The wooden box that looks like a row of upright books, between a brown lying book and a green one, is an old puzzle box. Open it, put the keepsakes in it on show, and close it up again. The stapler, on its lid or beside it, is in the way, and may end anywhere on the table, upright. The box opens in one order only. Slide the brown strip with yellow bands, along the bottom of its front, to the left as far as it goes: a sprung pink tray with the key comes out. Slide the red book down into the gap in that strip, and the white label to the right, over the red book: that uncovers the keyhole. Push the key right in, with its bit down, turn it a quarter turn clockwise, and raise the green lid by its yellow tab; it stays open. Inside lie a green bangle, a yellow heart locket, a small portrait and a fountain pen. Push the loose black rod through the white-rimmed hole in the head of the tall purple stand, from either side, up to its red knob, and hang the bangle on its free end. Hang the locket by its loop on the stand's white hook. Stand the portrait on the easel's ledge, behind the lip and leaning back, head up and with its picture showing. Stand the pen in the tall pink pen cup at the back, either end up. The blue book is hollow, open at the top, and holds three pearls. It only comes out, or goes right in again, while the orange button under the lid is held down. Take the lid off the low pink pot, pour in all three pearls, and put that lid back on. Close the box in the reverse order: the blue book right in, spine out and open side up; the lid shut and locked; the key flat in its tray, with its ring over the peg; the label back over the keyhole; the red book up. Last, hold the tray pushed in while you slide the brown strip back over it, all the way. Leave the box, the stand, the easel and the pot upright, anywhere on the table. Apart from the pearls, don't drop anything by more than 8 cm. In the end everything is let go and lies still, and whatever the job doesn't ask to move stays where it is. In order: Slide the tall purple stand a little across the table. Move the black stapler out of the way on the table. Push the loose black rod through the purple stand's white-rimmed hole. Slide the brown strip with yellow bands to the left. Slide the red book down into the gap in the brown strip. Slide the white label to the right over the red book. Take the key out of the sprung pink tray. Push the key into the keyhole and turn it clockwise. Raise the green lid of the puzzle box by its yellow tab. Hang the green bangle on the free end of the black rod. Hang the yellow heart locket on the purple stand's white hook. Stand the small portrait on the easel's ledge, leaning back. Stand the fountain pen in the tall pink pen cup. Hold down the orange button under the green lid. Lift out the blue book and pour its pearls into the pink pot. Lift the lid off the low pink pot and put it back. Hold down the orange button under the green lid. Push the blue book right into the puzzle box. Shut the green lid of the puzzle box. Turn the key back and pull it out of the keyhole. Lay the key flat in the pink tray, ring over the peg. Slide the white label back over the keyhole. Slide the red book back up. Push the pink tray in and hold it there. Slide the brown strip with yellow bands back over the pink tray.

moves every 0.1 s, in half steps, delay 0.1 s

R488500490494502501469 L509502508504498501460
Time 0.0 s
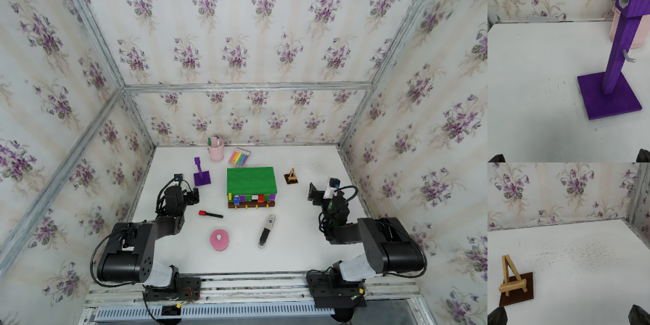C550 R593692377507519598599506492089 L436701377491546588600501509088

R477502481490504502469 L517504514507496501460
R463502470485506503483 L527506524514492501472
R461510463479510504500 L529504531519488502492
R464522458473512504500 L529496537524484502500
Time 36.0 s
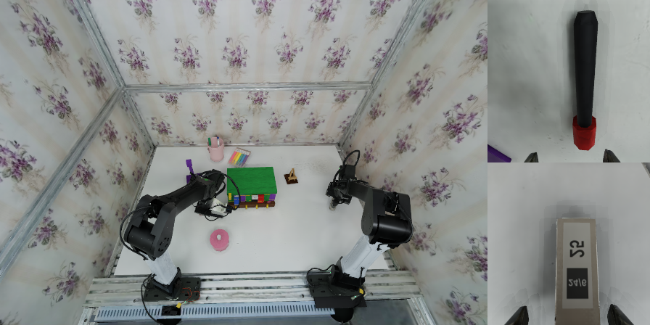C550 R619719378522590537588499452064 L460713356479596517481513403049

R501492511 L497496485492498501500
R501492511 L497496485492498501500
R501492511 L499494486492498501500
R500492510 L499494486492498501500
R501494511 L497494485492498501500
R501494508 L497496485492498501500
R502494507 L497496485492498501500
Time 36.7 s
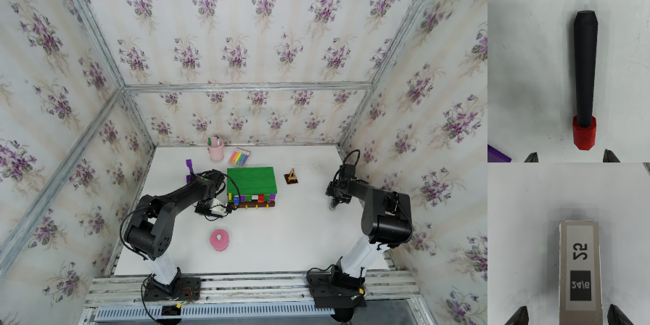C550 R619718379521590538588499452064 L460713356479596517481513403049

R501494506 L499494486492498501500
R501494506 L497496485492498501500
R499486504 L497500485490498502500
R500478503 L497502485489498504500
R497454500 L494514482485498506500
R497434495 L491522482482498506500
R489408488506498499500 L489526481481496508500
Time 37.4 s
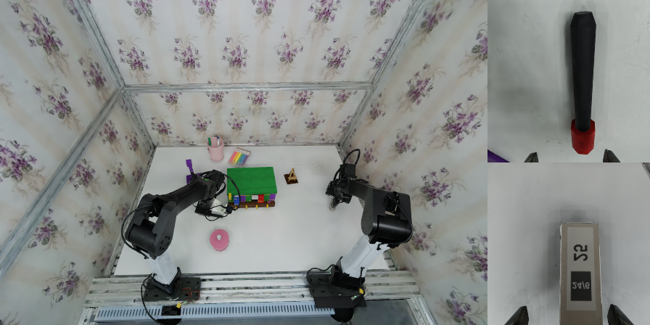C550 R619714379521590538588499452064 L459716356477597513481509402049

R484394482506496499500 L491526482481496508500
R460406470510484500500 L493522484482496506500
R440426459513474500500 L493518484483496505500
R442456461510474500500 L491510485486496504500
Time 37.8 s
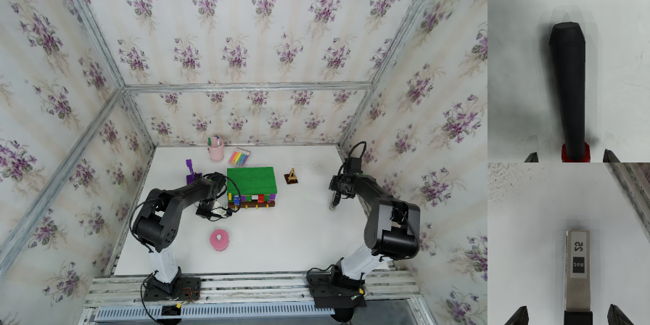C550 R616700378520587546590502456064 L459720355475597508481503402049

R437474454510470500500 L491504485489496504500
R433478456513466500500 L493502487489496504500
R444482465513472500500 L493500487490496502500
R440468472518468499500 L492498488490496502500
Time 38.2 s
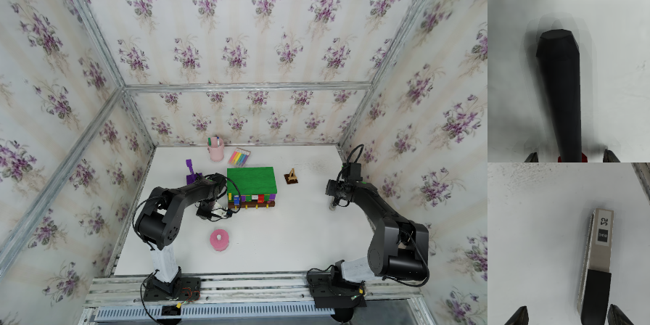C550 R606697370513585552596503471064 L459722355474596506481501402049

R435464476524464499500 L492496488490496502500
R445474476518470499500 L492496488490496502500
R439470474520468501500 L493496487490496502500
R435466473521466499500 L491496485490496502500
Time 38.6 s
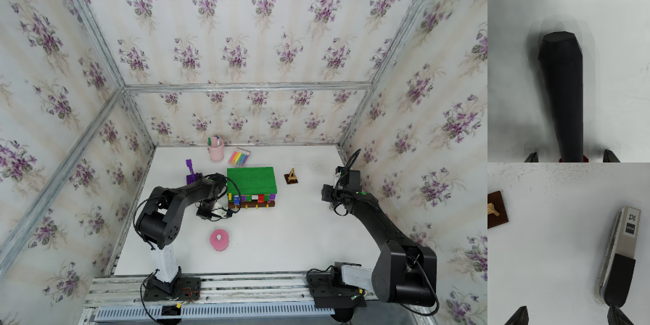C550 R599693366505579561599505485064 L459722355474596506481501402049

R443476475518470499500 L491496485490496502500
R439470471520468501500 L491496485490496502500
R434470470521466499500 L491496485490496502500
R445478473517470501500 L491496485490496502500
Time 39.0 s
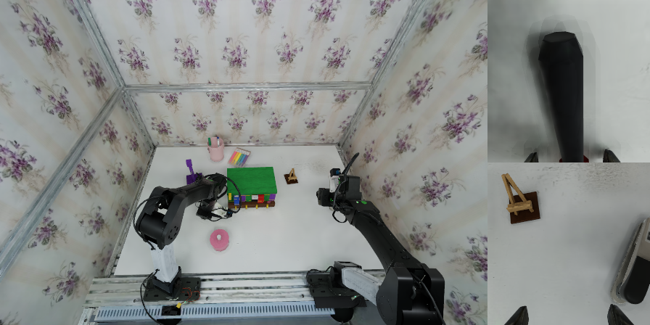C550 R588688361494573568600505504064 L459721355474596506481501402049

R443474472518468499500 L491496485490496502500
R445474473518470499500 L493498484490498502500
R443478472517470501500 L496500486493498502500
R449478474517474501500 L499500489
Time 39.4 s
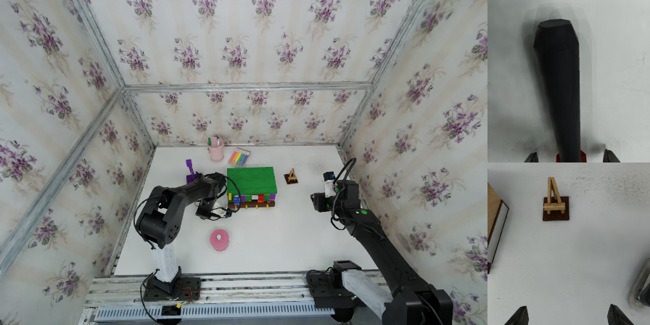C550 R581684357485568572598503518064 L458721354473596504482499402049

R458484479514478501500 L499500492
R462488480512480502500 L499500492
R469488485510482500500 L499500492
R472488487510486500500 L499500492
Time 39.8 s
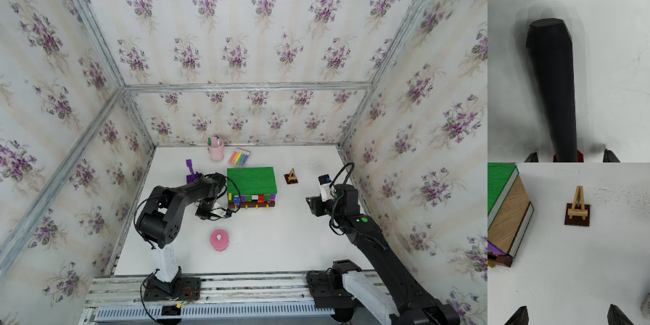C550 R575682355478563574596502528064 L458721354473596504482499402049

R476492488507488501500 L499500492
R479494488507488501500 L499500492
R482494488507490501500 L501500493
R479494488509488502500 L501500496
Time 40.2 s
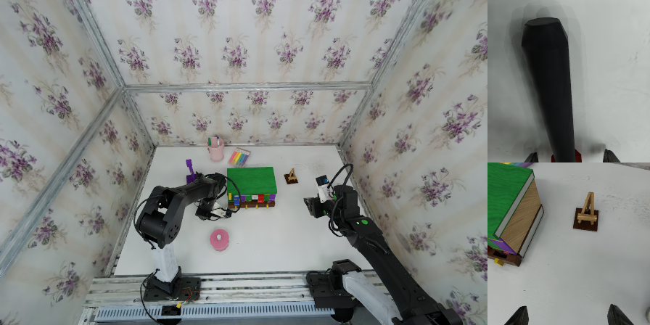C550 R573681353474562574595500532064 L458721353473596503482498402049

R480494489506490502500
R486496492506494502500
R489498494503496503500
R493498497503496503500
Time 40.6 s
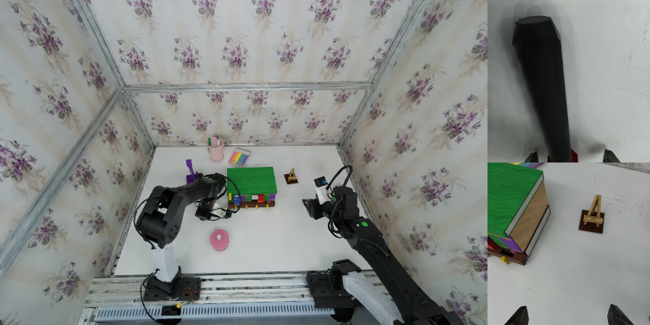C550 R571680353473561574594500534064 L458721353473596502483497402049

R494498498
R494498498
R495498496
R494498498
R495498496
R495498496
R495498496
R495498496
R495498496
R497500497
hold
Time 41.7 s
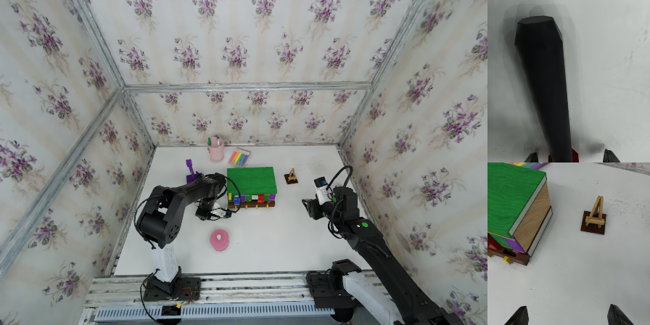C550 R571680352471560574594501535064 L458721353473596502483497402049

hold
hold
hold
L499500502501500498460
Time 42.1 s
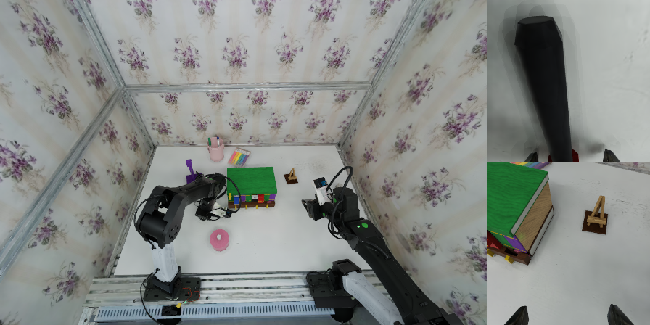C550 R571680352471560574593501536064 L458721353473596502483497402040

L500500503501500498460
L501500506501500498470
L502500507501500498480
L502500507501500498480
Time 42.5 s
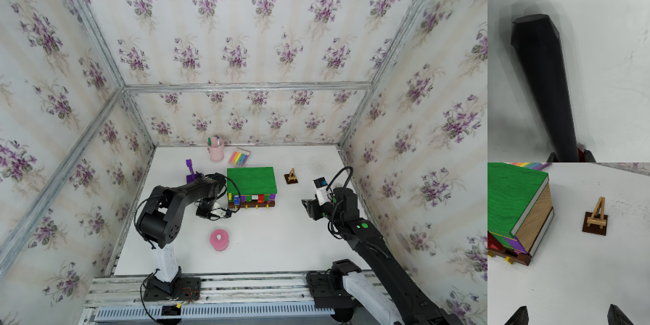C550 R571680352471560575593501536064 L458721354473596502483497402020

L501500506501500498480
hold
hold
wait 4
R500500500500500500460 L500492503
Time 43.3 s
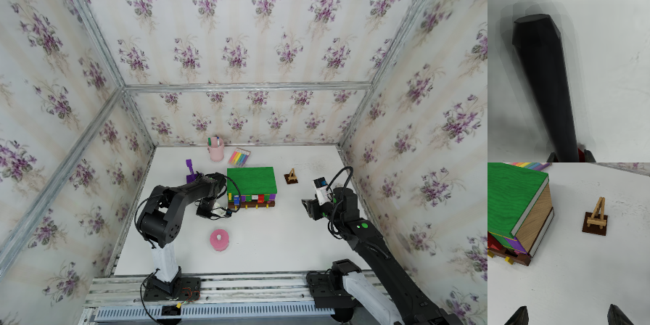C550 R571680352471560575593501536055 L458721354473596502483497402020

R500500500500500500460 L502484501
R500500500500500500460 L499454494
R500500500500500500474 L497428485501498498490
R500500500500500500485 L494410467504494498490
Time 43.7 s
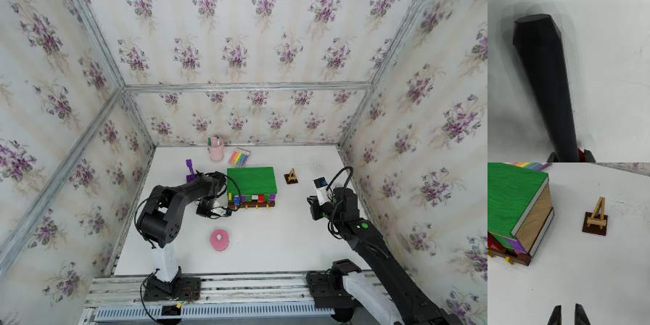C550 R571680352471560575593501536000 L458717354473596503483498401020

L491402451507492498490
L487406436507490498490
L488434444503492500490
L488442439501488498490
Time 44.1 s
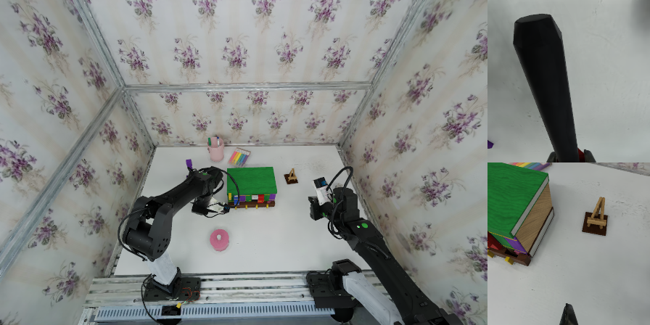C550 R571680352471560575593501536000 L456703350475597508488505401020

L488444432501486498490
L488436429504484495490
L492440442512474492490
L494452459516466487490
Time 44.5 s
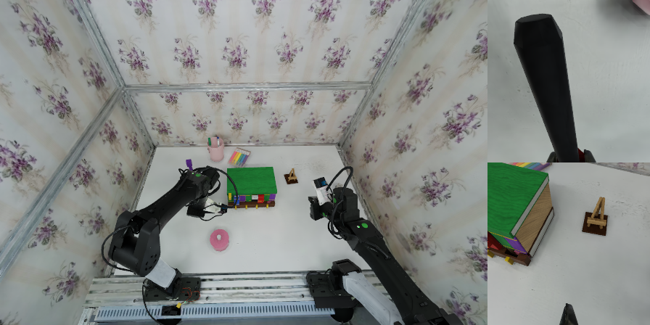C550 R571680352471560575593501536000 L454693343477597511498511401020

L499470476518458484490
L502480488519456482490
L506488499524454480490
L507490511525454479490
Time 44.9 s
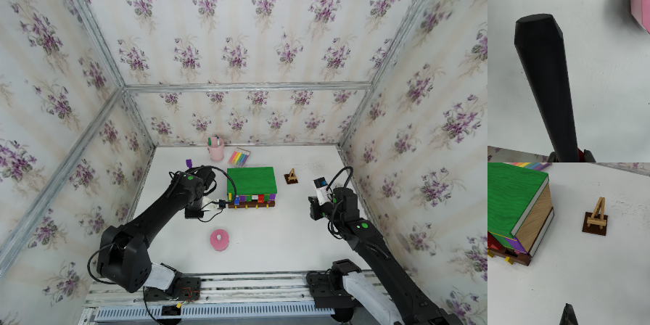C550 R571680352471560575593501536000 L455689341481597515515518403020

L508492522529452477490
L509494528532450477490
L510494532533450475490
L511494534534452474490
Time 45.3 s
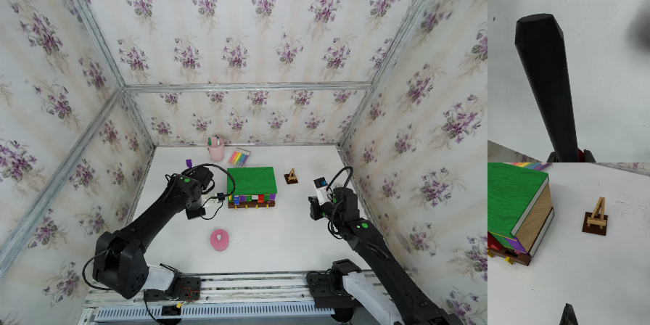C550 R571680352471560575593501536000 L455689344485597521538525411020

L510492539534452474490
L510492539535452472490
L511490540535452472490
L511490540535450469490
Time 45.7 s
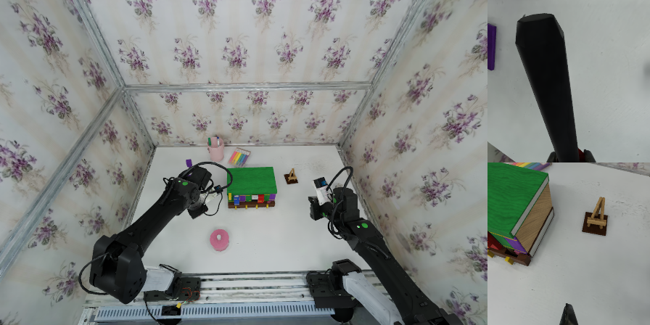C550 R571680352471560575593501536000 L456690347489595530559530425020

L510488542536452468490
L507486542536452468490
L509484540535452466490
L510482542536452465490
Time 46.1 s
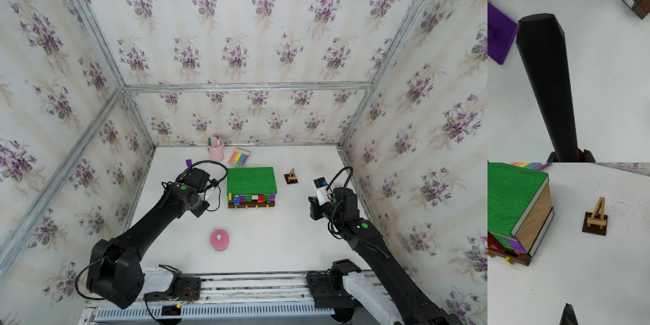C550 R571680352471560575593501536000 L457691351493592539578530445020

L510484542536454462490
L509482540536454462490
L507480542537456461490
L509478543537456461490
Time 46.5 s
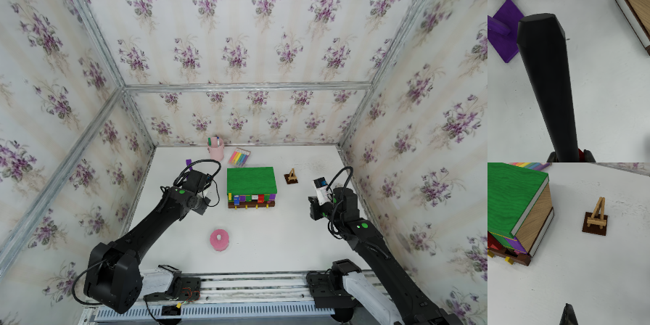C550 R571680352471560575593501536000 L457692355497587548593521468020

L507476542537456458490
L507474542537458458490
L507474542537458458490
L507472542538458456490
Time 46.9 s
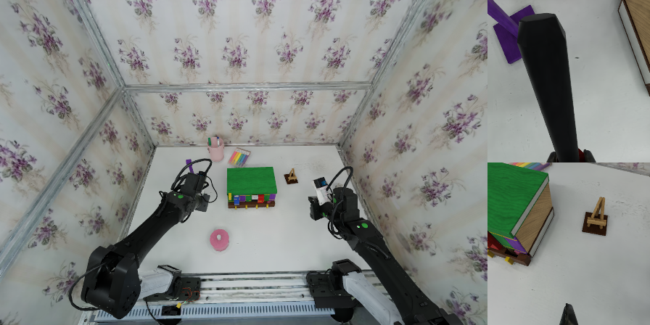C550 R571680352471560575593501536000 L457692358500583556599509487020

L506470543536460455490
L506468543536460455490
L506466546538460453490
L508466545538462453490
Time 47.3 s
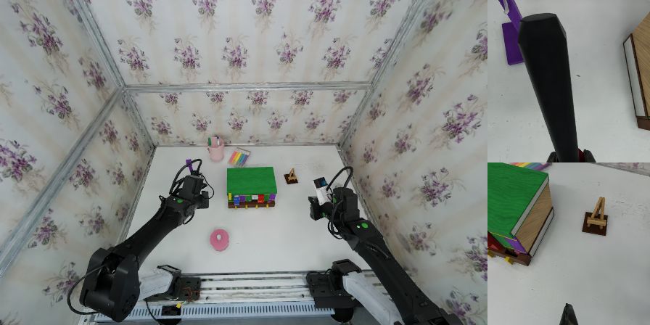C550 R571680352471560575593501536000 L458693362503576565599489509020

L506466546539462452490
L505464548539462452490
L505462551537464451490
L505462551537464451490
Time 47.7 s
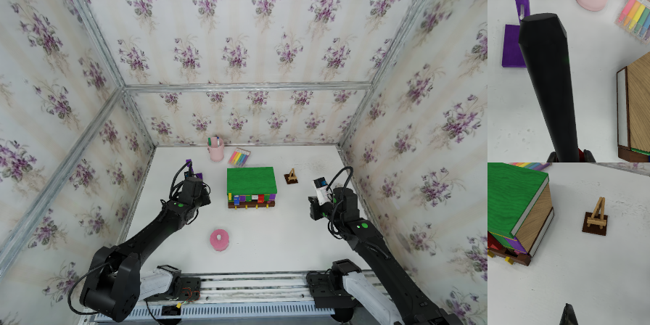C550 R571680352471560575593501536000 L458692366505569573593471522020

L504466552536466449490
L504474549533466450490
L503472551533468450490
L504470549534468448490
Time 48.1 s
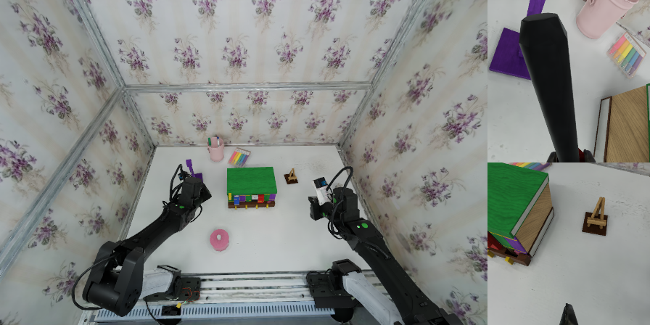C550 R571680352471560575593501536000 L459692372506559580578447534020

L503466551537470448490
L503466551537470448490
L501464552537472448490
L501460552537472445490
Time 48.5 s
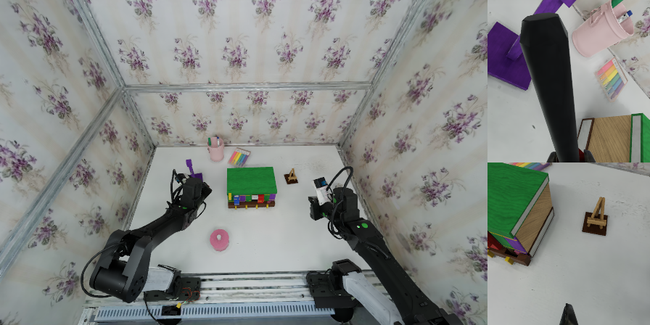C550 R571680352471560575593501536000 L460693379507550586558428538020

L498458553537472445490
L500458551537474445490
L499460548537474448490
L498458544536476452490
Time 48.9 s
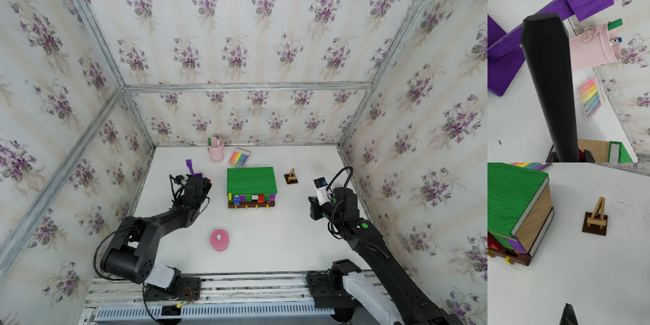C550 R571680352471560575593501536000 L461693385507542590538415537020

L494456536533478460490
L493452531532480464490
L493452528531482468490
L493456528530484470490
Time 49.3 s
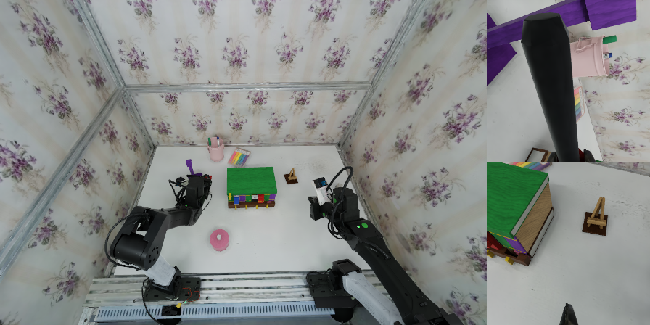C550 R571680352471560575593501536000 L461693389506535594520408533020

L494458526527484473490
L494456523526486475490
L494452523526486477490
L496450520524488483490
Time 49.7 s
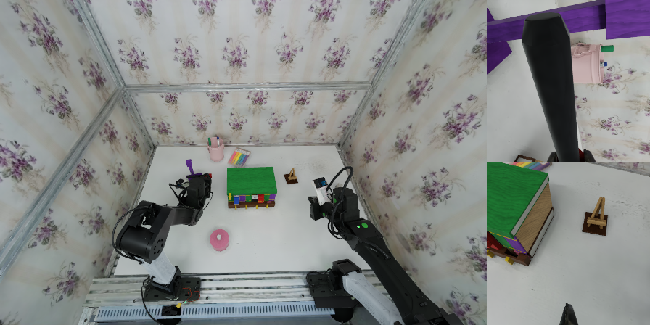C550 R571680352471560575593501536000 L461694391504530595508405530020

L496452517520490488490
L496456512519494492490
L498460509518494494490
L498462509517496495490
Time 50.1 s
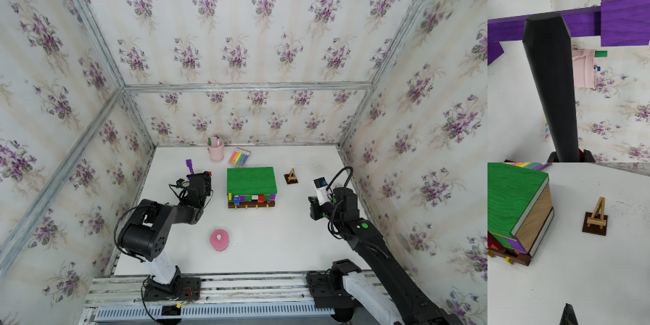C550 R571680352471560575593501536000 L461692392503528596505404528020

L498464506515496497490
L498466506515496497490
L498466506515496497490
L498466506515496497490
L498466506515496497490
L498466506514496496490
L498470506513496497490
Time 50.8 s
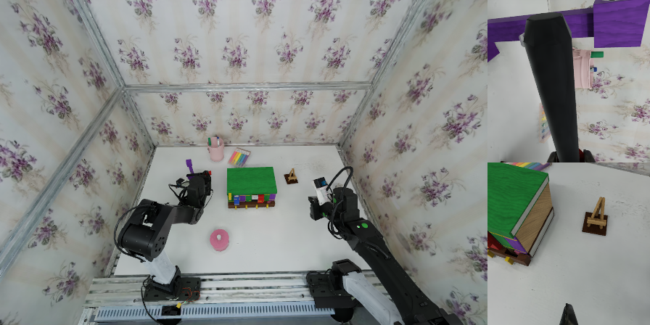C550 R571680352471560575593501536000 L460691393502526597504403525020

L499476504510498498490
L500480503510498498490
L500480503507498498490
L500482503507498498490
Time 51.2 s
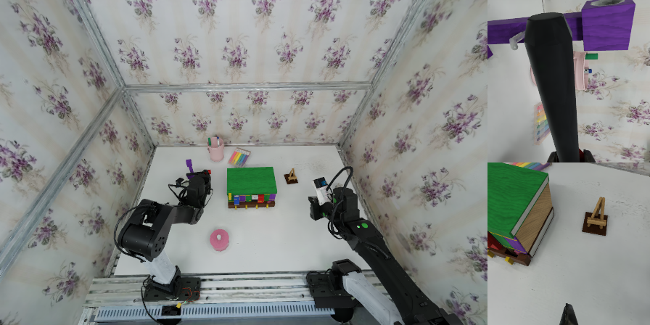C550 R571680352471560575593501536000 L460690393502524597504403524020

L502484501507498498490
L502484501507498498490
L502484501507498498490
L500486503506498499490
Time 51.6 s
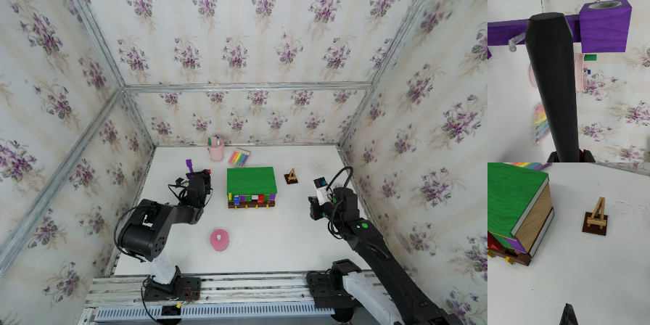C550 R571680352471560575593501536000 L460690393501524597503403524020

L500486503
L500486503
L502486501
L502486501
L502486501
L502486501
L502486501
L500486503
L500488503
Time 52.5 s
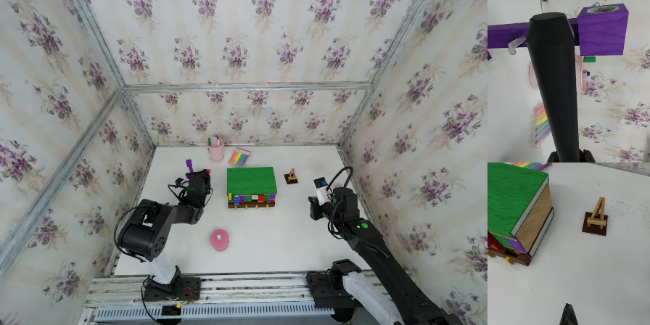C550 R571680352471560575593501536000 L459689393500523597503403523020

L502490501
L502492501
L502492501
L502492501
L509492505
L515492510504502498490
L534490522505500497490
